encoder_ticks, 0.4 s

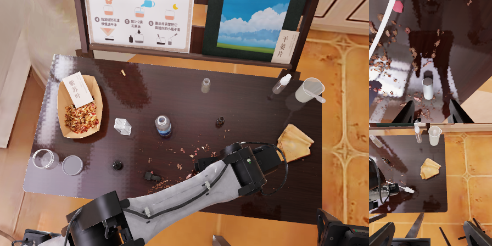R joints -53 59 76 -84 -27 -48, 178 -335 258, 56 2 -83, 1 -100 -1, 92. L joints -58 130 108 -79 -2 15, 215 -100 36, -6 19 -98, -96 -29 1, 47. Camera 179 -53 760, 24 3 -97, 14 -99 0
1443,2725,2916,1088,1745,1502,92,1388,3530,3281,1153,2025,2213,47

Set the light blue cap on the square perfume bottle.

1443,2725,2916,1088,1745,1502,92,1392,3536,3251,1220,2023,2225,46
